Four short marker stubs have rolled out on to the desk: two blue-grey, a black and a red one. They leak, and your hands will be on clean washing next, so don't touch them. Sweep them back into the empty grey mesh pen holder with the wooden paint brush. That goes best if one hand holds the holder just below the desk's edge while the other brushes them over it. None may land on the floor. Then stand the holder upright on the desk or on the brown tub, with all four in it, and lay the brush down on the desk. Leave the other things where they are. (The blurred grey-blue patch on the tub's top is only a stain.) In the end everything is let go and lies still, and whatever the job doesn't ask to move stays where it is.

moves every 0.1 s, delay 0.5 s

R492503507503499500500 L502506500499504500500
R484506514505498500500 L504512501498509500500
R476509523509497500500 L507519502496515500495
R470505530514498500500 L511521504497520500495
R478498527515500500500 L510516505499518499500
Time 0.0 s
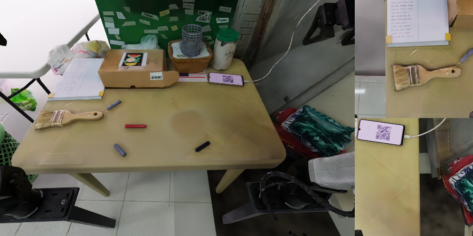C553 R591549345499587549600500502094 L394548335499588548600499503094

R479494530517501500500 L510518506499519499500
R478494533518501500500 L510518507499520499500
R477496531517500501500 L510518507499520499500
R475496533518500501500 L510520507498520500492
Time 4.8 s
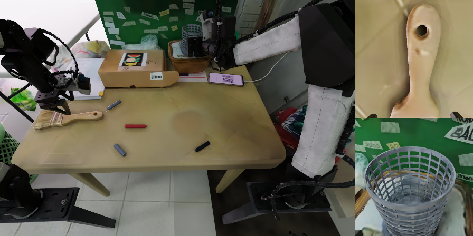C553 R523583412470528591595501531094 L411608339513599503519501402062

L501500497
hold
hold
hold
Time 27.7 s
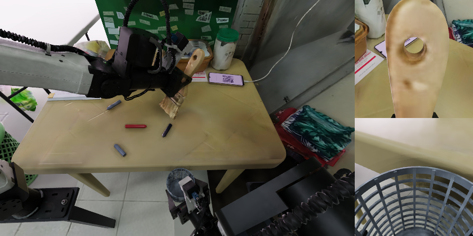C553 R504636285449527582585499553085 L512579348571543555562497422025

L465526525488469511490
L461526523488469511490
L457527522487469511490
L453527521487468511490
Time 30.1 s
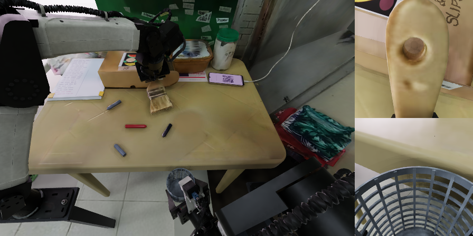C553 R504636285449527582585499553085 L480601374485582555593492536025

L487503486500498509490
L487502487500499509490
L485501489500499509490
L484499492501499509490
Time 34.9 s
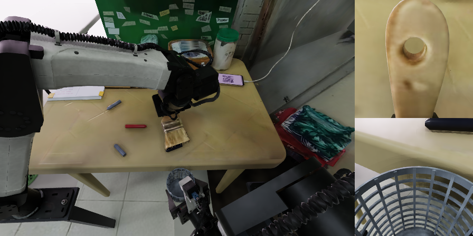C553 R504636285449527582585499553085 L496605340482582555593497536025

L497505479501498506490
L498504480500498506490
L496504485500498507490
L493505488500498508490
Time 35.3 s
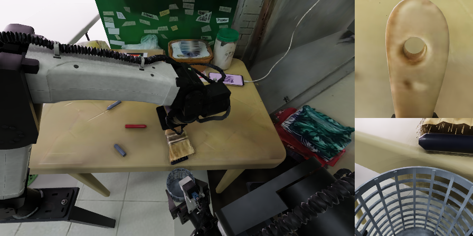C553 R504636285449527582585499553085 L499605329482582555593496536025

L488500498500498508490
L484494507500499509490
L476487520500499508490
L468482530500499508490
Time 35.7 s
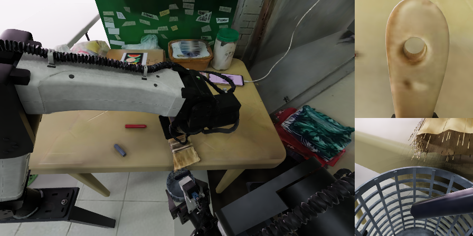C553 R504636285449527582585499553085 L502603322484582556593494536025

L458484537500498508490
L454484539500498507490
L453487535500499506490
L468492523501501504490
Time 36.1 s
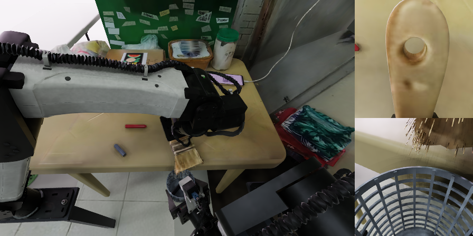C553 R504636285449527582585499553085 L503600320483581555593494537025

L472497523501502503490
L472499526502502502490
L467499532502501502490
L471497529
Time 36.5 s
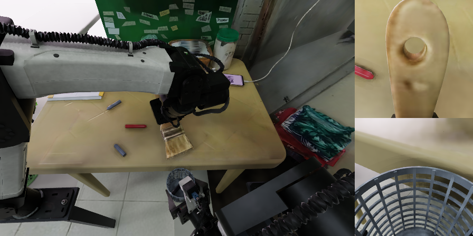C553 R504636285449527582585499553085 L493597331477582553591498542025

L472496530502500500490
L472497529502501500490
L468498532502501501490
L473498526
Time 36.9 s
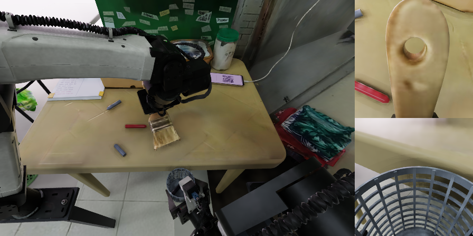C553 R504636285449527582585499553085 L484597337474581552590501543025

L472498527502500500490
L472498527
L468498531501501500490
L474498526
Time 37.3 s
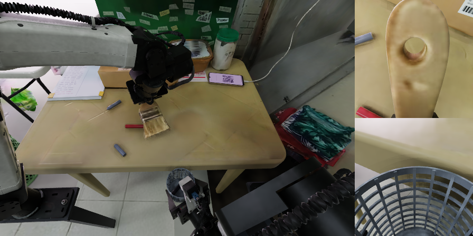C553 R504636285449527582585499553085 L474596346473581552589501546025

L474498527501501499490
L475500526501501499490
L471500529
L475500524
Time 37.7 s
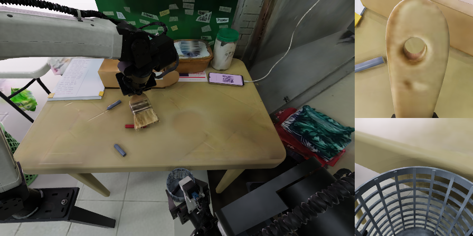C553 R504636285449527582585499553085 L465596354470581551587502549025

L474500525501501499490
L475501527501501498490
L474501529
L477508527502501498490
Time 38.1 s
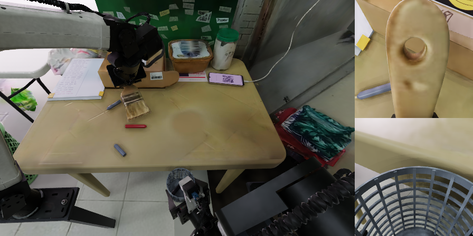C553 R504636285449527582585499553085 L456596363468581550586502551025

L482514524
L496520512502502499490
L504527501
L510526492
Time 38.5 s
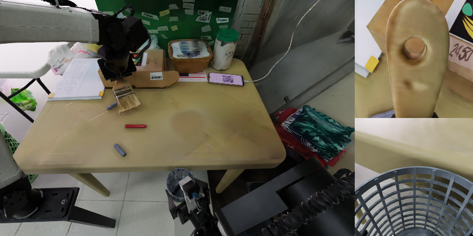C553 R504636285449527582585499553085 L447596370467581548585503553025

L513521488
L513514491
L510510493
L507507494
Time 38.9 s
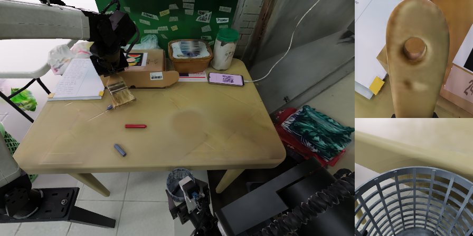C553 R504636285449527582585499553085 L440597375467580549583501555025

L505506493
L505504493
L503502496
L501501496503499499490
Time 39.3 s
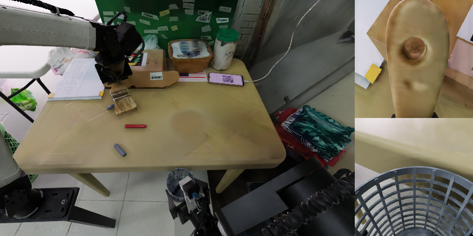C553 R504636285449527582585499553085 L444602371467581548585503553025

L501500495503499499490
L502500493
L502499495503500499490
L500497497503500499490
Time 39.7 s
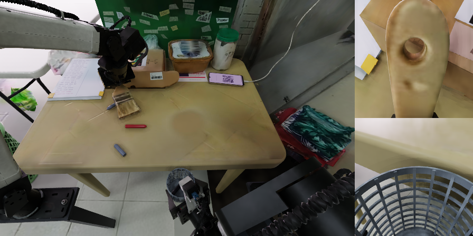C553 R504636285449527582585499553085 L446604369468582548585503553025

L498496499503499499490
L497497500503499500490
L497497500503499500490
L497497500503499500490
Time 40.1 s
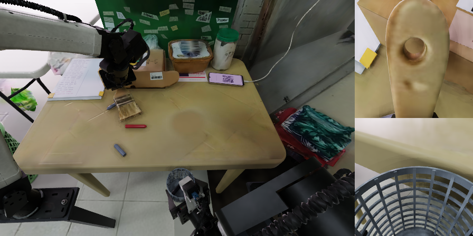C553 R504636285449527582585499553085 L447605367468582547585503553025

L498497501503500500490
L499497502503500500490
L500498503
L501499502
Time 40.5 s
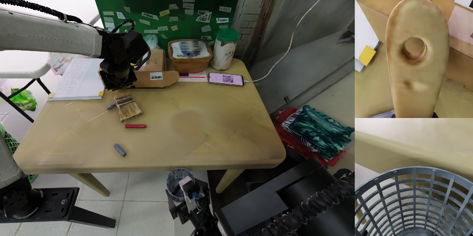C553 R504636285449527582585499553085 L447605367468582547585502553025

hold
hold
hold
hold
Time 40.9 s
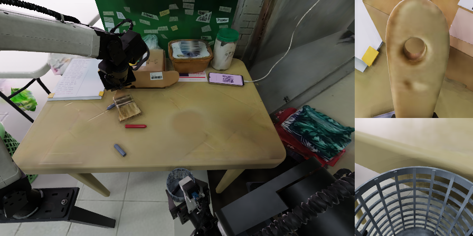C553 R504636285449527582585499553085 L447604366468581549585502553025

R496500496 L501501498
R492500492 L502501497
R478499490 L504503493
R465498488 L505504490
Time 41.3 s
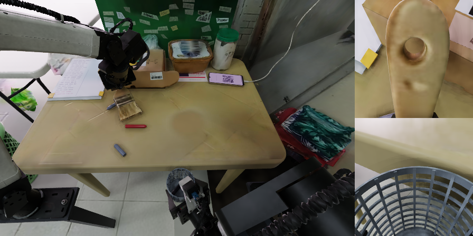C553 R504636285449527582585499553085 L447604367468581550585501553025

R461498494 L508503484
R465501501 L511501480
R478506508502499496490 L514499476
R484508507501498497490 L515499472
R488508501499497498490 L514500469
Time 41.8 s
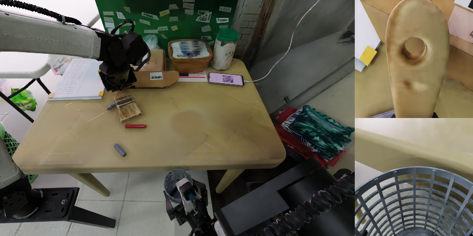C553 R501636284449527582585499553085 L448605366468581550585502552025

R490507497498497500490 L511501466499496501490
R492507496498497500490 L508502464498496502490
R493507496498497501490 L506502463497496503490
R493507496498498501490 L506502463497496503490
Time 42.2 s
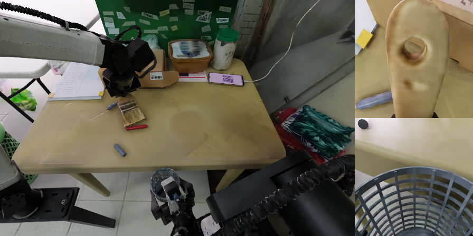C553 R492634285451525583586499551085 L453605360470580552586500551025

R494508497 L505503463496496504490
R495507497 L505503463496496504490
R495504497 L504504463496496505490
R496500498 L504503464497496505490
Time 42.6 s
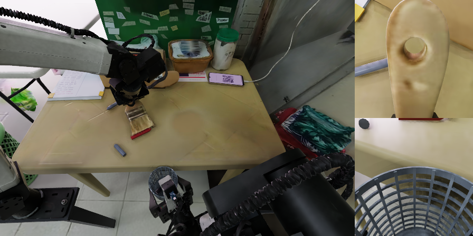C553 R491634286451525583586497552085 L461604351473580554586496550025

R498500499 L505503465497496505490
L505503467497496506490
L505502469497496506490
L505504472497495507490
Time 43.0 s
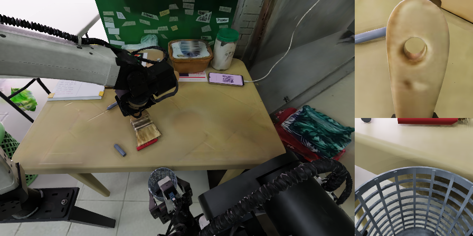C553 R490636285450526582585498553085 L468605341474580554586495550025

L503508473496496508490
L501511474496496509490
L499511475496496509490
L499508477496496509490
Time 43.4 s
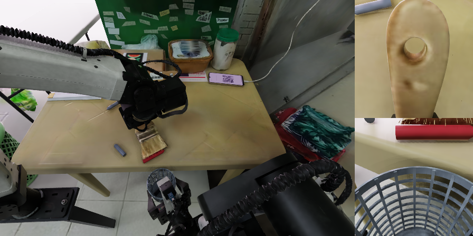C553 R489636285449526582585499553085 L473604331475580554586493550025

L498506479496496509490
L494503484495497510490
L490501488495497510490
L484493498495498511490
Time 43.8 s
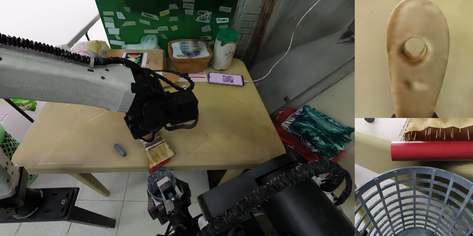C553 R489636285449526582585499553085 L478604323476580555586491550025

L479486506495498511490
L475483518494503510490
L470481529494507509490
L473483525495508508490
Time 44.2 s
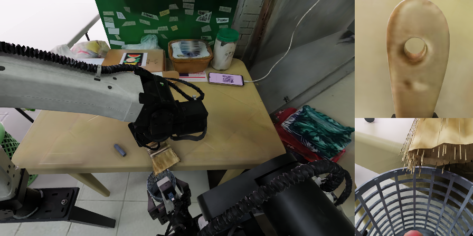C553 R489636285449526582585499553085 L482603318477580555585490551025

L476490527495513507490
L480500530495519506490
L483506529495519506490
L484506536494521504490
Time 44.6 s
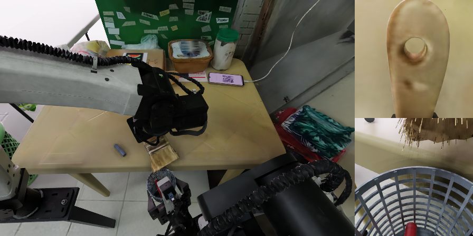C553 R489636285449526582585499553085 L480599321475580554586492551025

L490504538494524501490
L495505531494522501490
L495503533494525500490
L497503535494527500490
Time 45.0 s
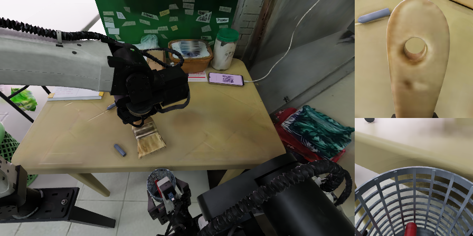C553 R489636285449526582585499553085 L472595330477580555590496543025

L500503527495524499490
L499504526496522499490
L502507523496523498490
L504515514496519498490
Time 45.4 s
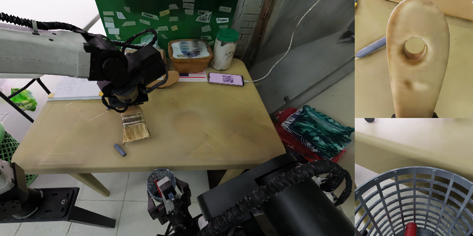C553 R489636285449526582585499553085 L465596341484582555596500528025

L504520508497514497490
L507518502498511497490
L509514499499508496490
L511509498500506495490
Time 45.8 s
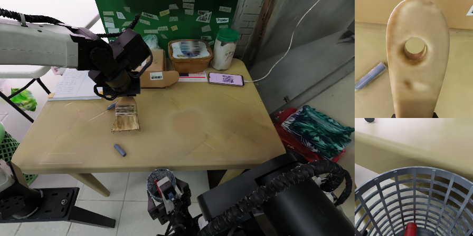C553 R489636285449526582585499553085 L461597350492584554599502510025

L510507497500504495490
L509505496500503495490
L510503497500503495490
L510502496500503495490
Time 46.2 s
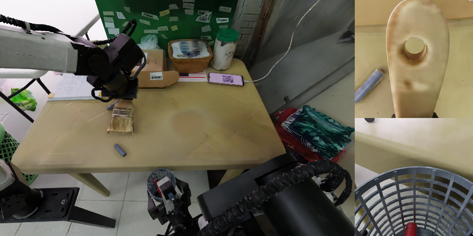C553 R489636285449526582585499553085 L460603351497585552600504499025

L509501495499502496490
L508501493499502496490
L508501495499502496490
L506501496499501496490
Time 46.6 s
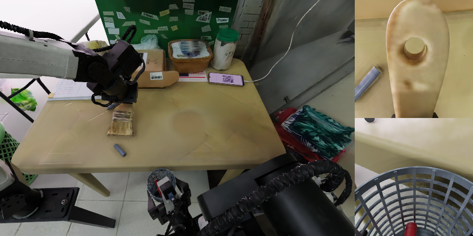C553 R489636285449526582585499553085 L459606350498585552600504497025

L506500500499500496490
L507500500499500496490
L507500500499500496490
L507500500499501496490
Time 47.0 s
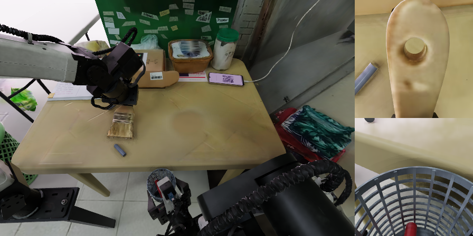C553 R489636285449526582585499553085 L460606348499585552600504496025

L506500501499501496490
L506500501500501497490
L504500501
L502500501
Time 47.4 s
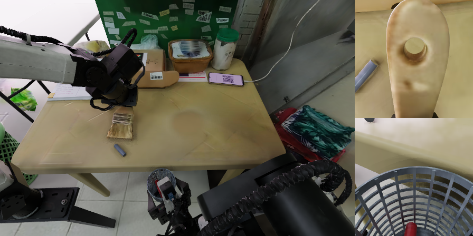C553 R489636285449526582585499553085 L460606348499585552600504496025

hold
hold
hold
hold
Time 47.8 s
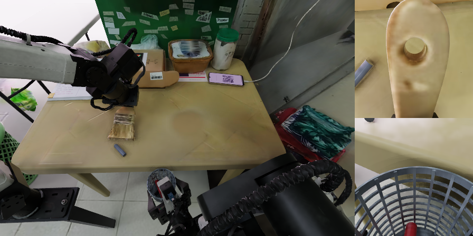C553 R489636285449526582585499553085 L461606348502586552600501495025

R496499496
R493499492 L500499500
R479499490
R469499490
R461500492
R460501495
